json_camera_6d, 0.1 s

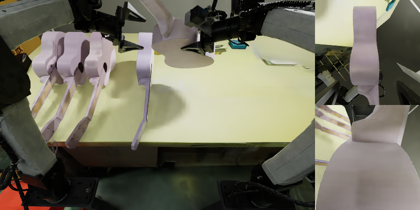R 94 -224 505, -83 -4 55, 8 -100 5, 65. L -56 -244 511, 92 9 38, 8 -100 2, 93. Camera 549, 0 -64 -77
{"right": {"position": [0.094, -0.224, 0.505], "rotation": [-0.547, -0.087, -0.833, 0.081, -0.995, 0.051], "gripper": 0.065}, "left": {"position": [-0.056, -0.244, 0.511], "rotation": [-0.380, -0.009, 0.925, 0.083, -0.996, 0.024], "gripper": 0.093}}

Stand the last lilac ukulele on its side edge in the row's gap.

{"right": {"position": [0.096, -0.227, 0.501], "rotation": [-0.550, -0.081, -0.831, 0.086, -0.995, 0.040], "gripper": 0.024}, "left": {"position": [-0.056, -0.244, 0.511], "rotation": [-0.380, -0.009, 0.925, 0.083, -0.996, 0.024], "gripper": 0.094}}
